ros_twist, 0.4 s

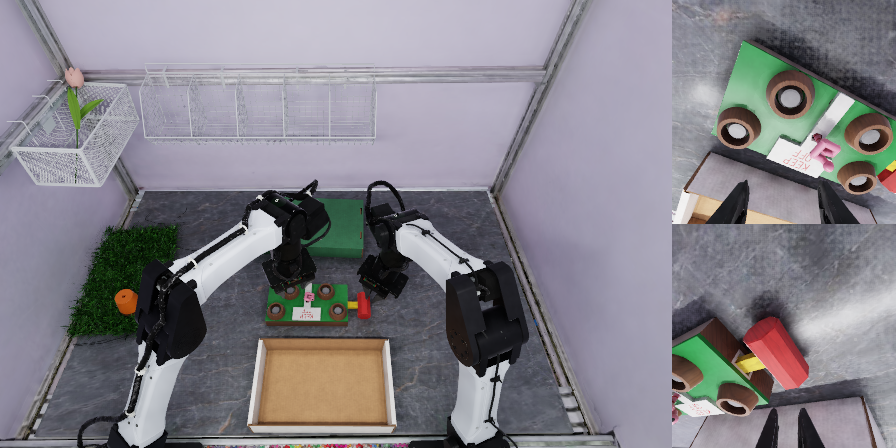R 321 -144 74, -8 24 -97, -53 -83 -17, 13. L 325 39 107, -2 2 -100, 43 -90 -2, 44. Camera -128 -54 864, 65 -1 -76, -1 -100 0

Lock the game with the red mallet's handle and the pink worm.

right_twist: {linear: {x: -0.002, y: -0.031, z: -0.057}, angular: {x: 0.01, y: -0.15, z: 0.52}}
right_gripper: {position: 0.007}
left_twist: {linear: {x: -0.007, y: -0.039, z: -0.010}, angular: {x: 0.05, y: -0.20, z: -0.57}}
left_gripper: {position: 0.043}
